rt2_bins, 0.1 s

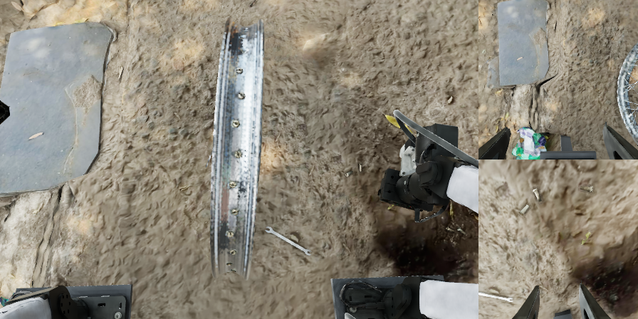R 228 -355 130, 12 -3 -99, -30 -96 -1, 38. L 279 356 463, 47 -1 -88, -1 -100 1, 92. Camera 60 -1 870, 33 -2 -94, -3 -100 1

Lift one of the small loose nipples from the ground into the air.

0 133 130 125 130 131 115 146 128 128 128 128 128 128 0
